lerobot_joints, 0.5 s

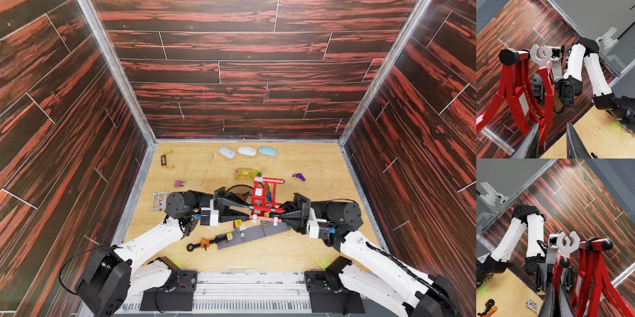R joints 35 53 31 57 -63 -18, 104 -49 388, -20 95 25, 67 -5 74, 6. L joints -34 67 33 69 70 13, 129 32 365, -29 -94 20, -70 7 -71, 25. Camera -114 51 911, 62 0 -78, 0 -100 0
{"right_j1.pos": 35.5, "right_j2.pos": 52.8, "right_j3.pos": 30.6, "right_j4.pos": 56.9, "right_j5.pos": -63.1, "right_j6.pos": -18.3, "right_grip.pos": 6, "left_j1.pos": -33.6, "left_j2.pos": 66.6, "left_j3.pos": 33.5, "left_j4.pos": 69.3, "left_j5.pos": 70.3, "left_j6.pos": 12.6, "left_grip.pos": 26}

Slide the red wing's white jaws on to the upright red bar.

{"right_j1.pos": 35.5, "right_j2.pos": 52.8, "right_j3.pos": 30.6, "right_j4.pos": 56.9, "right_j5.pos": -63.1, "right_j6.pos": -18.3, "right_grip.pos": 0, "left_j1.pos": -37.1, "left_j2.pos": 65.0, "left_j3.pos": 36.3, "left_j4.pos": 60.3, "left_j5.pos": 67.1, "left_j6.pos": 20.4, "left_grip.pos": 26}
